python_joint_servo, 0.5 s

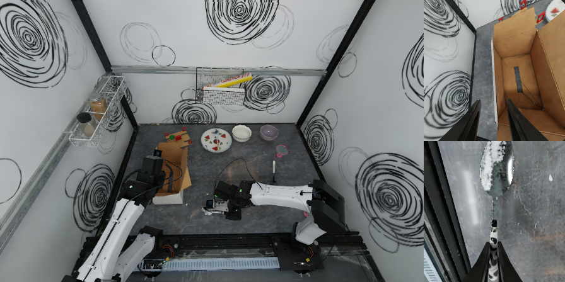R joints 65 94 60 -47 -3 -19, 123 -15 60, 2 16 -99, 100 -8 1, 13. L joints -14 48 50 -52 -27 4, 240 319 212, 67 28 -69, 0 -93 -37, 44. Camera -138 82 884, 64 -3 -77, -2 -100 2
right.servo_j([1.127, 1.634, 1.046, -0.823, -0.053, -0.339])
right.gripper.move(0.013)
left.servo_j([-0.248, 0.836, 0.872, -0.906, -0.469, 0.073])
left.gripper.move(0.044)

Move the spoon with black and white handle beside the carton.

right.servo_j([1.207, 1.760, 1.088, -0.652, -0.087, -0.330])
right.gripper.move(0.006)
